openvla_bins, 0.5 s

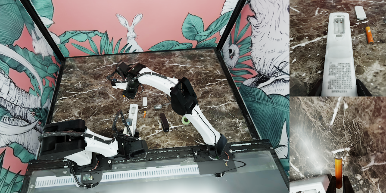R -93 -2 943, -25 47 85, 33 -78 53, 9. L -74 184 875, 7 -37 92, 100 6 -5, 48. Camera 853, -2 -52 -85

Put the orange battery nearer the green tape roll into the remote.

132 147 117 121 173 183 0 128 128 128 128 128 128 13
